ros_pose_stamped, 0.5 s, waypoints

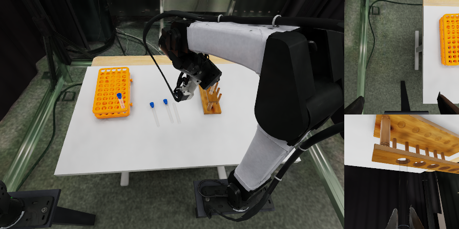R 337 -281 157, 33 -66 -68, 91 42 3, 13. L 271 353 295, 44 -2 -90, 1 -100 3, 92. Camera -68 -100 551, 56 -6 -83, -7 -100 3
right_pose: {position: {x: 0.3366, y: -0.2807, z: 0.1572}, orientation: {x: 0.498, y: 0.769, z: -0.204, w: 0.345}}
right_gripper: {position: 0.0129}
left_pose: {position: {x: 0.2707, y: 0.3525, z: 0.2954}, orientation: {x: 0.974, y: 0.009, z: 0.225, w: 0.011}}
left_gripper: {position: 0.0918}

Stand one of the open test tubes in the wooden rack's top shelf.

right_pose: {position: {x: 0.3356, y: -0.2769, z: 0.1307}, orientation: {x: 0.492, y: 0.773, z: -0.217, w: 0.336}}
right_gripper: {position: 0.0000}
left_pose: {position: {x: 0.2708, y: 0.3525, z: 0.2956}, orientation: {x: 0.974, y: 0.008, z: 0.225, w: 0.011}}
